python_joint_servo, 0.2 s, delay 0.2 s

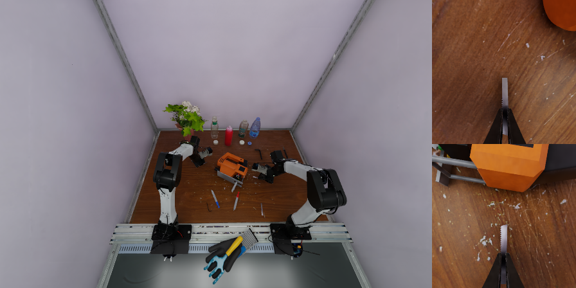R joints 8 97 51 -33 -24 -62, 300 -207 36, 13 42 -90, 94 -33 -2, 6. L joints -12 119 83 -42 14 45, 411 179 28, 13 -28 -95, -86 -51 3, 6. Camera -116 87 895, 63 -1 -78, -1 -100 1
right.servo_j([0.137, 1.694, 0.895, -0.583, -0.424, -1.083])
right.gripper.move(0.006)
left.servo_j([-0.206, 2.081, 1.441, -0.733, 0.250, 0.792])
left.gripper.move(0.006)

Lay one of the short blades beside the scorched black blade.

right.servo_j([0.137, 1.664, 0.918, -0.611, -0.437, -1.079])
right.gripper.move(0.000)
left.servo_j([-0.207, 2.040, 1.464, -0.745, 0.257, 0.798])
left.gripper.move(0.001)
